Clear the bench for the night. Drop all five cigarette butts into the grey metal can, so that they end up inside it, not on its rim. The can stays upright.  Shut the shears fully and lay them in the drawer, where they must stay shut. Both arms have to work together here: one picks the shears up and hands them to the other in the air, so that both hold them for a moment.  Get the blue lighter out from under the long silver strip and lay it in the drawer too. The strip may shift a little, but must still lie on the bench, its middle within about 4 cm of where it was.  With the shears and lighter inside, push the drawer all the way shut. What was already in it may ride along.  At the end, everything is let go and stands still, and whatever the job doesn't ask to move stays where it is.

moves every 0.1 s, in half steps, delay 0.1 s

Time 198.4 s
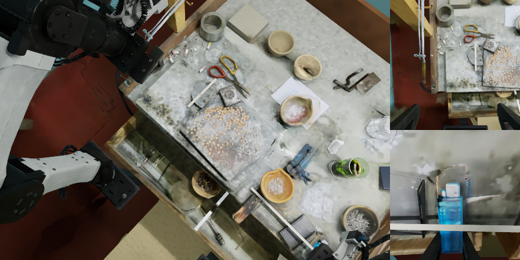C577 R579679207498600500568501426025 L474613319532589532573498432094

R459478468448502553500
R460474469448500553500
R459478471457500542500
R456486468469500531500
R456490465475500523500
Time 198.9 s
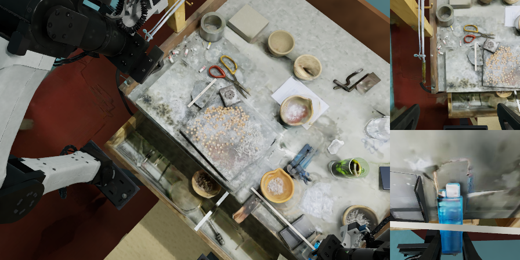C577 R579676207477595480567501426025 L474613319532589532573498432094

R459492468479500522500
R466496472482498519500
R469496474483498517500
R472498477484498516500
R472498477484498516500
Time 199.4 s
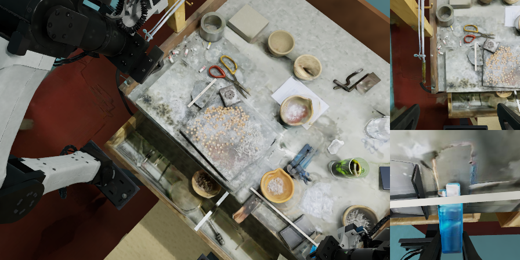C577 R578676206474594478567501426025 L474613319532589532573498432094

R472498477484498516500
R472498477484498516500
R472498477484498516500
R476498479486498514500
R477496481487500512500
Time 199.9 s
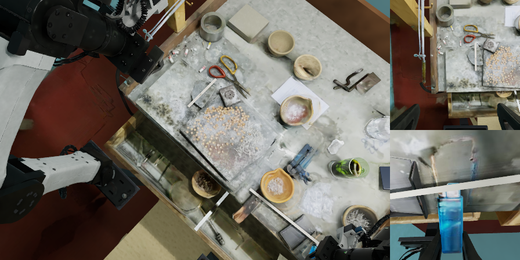C577 R577676205472593476567501426025 L474613319532589532573498432094

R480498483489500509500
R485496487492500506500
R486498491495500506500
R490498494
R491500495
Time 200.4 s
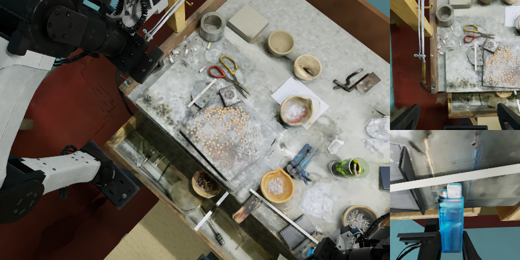C577 R575675203469591472567500426025 L474613319532589532573498432094

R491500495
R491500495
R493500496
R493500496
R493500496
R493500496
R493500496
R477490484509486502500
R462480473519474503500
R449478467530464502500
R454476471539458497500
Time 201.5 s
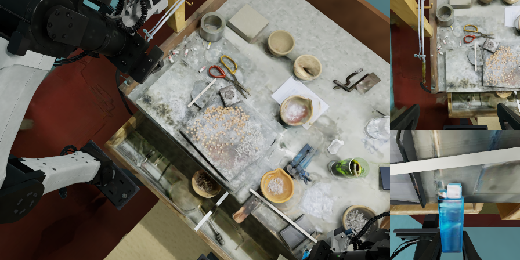C577 R569674200467590472573505432025 L474613319532589532573498432094

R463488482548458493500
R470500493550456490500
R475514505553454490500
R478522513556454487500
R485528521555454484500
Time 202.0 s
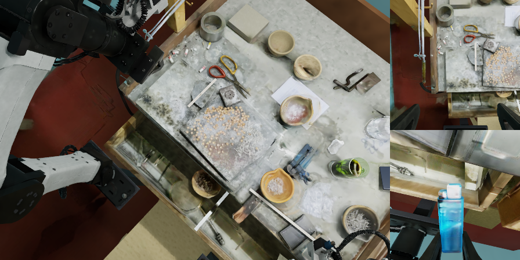C577 R559672193471594482586517451025 L474613319532589532573498432094

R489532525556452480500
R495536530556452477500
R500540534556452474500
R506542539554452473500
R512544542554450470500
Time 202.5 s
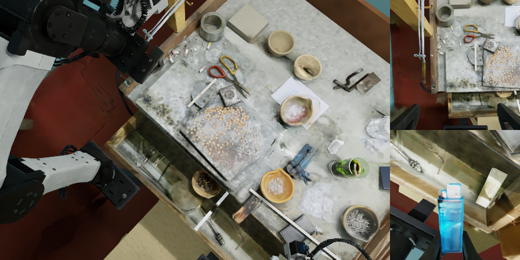C577 R551679193475597499595524480025 L474613319532589532573498432094

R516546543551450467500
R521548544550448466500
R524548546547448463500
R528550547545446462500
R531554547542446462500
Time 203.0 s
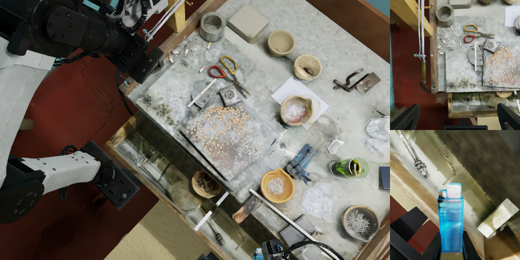C577 R547689195479597513597520512025 L474613319532589532573498432094

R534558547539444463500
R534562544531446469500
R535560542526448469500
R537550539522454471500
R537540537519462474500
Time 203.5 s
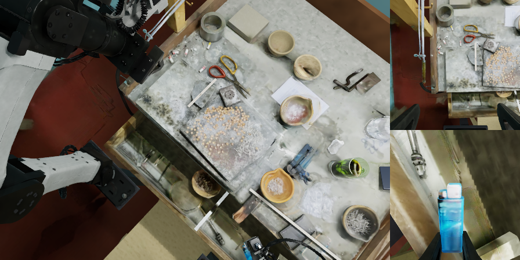C577 R545701198480596517590511542025 L474613319532589532573498432094

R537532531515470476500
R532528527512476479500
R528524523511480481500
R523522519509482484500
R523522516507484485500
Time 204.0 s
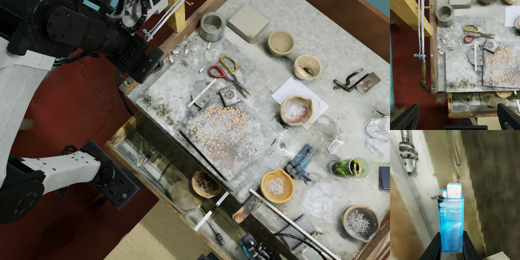C577 R547707200481597516583507555025 L474613319532589532573498432094

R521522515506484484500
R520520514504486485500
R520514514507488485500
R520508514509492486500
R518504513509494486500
